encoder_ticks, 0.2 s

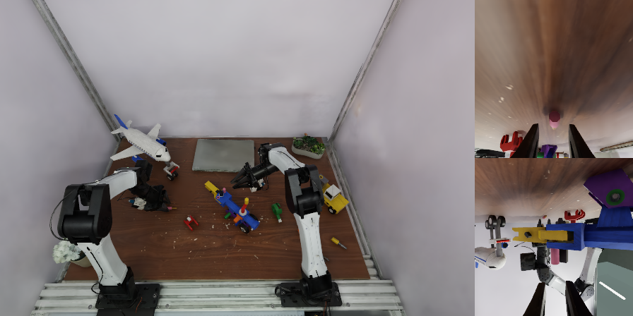R joints 13 135 107 -72 -69 80, 378 -52 114, -28 89 -37, -96 -30 1, 21. L joints -1 108 66 -48 23 -90, 325 237 26, 1 -38 -92, 100 0 1, 32. Camera -120 -53 896, 63 -1 -78, -1 -100 1
2197,3580,3262,1231,1268,2961,21,2040,3277,2803,1497,2306,1024,32

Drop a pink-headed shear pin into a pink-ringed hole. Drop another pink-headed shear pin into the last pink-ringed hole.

2197,3580,3262,1231,1268,2961,21,2033,3297,2804,1510,2300,1023,32
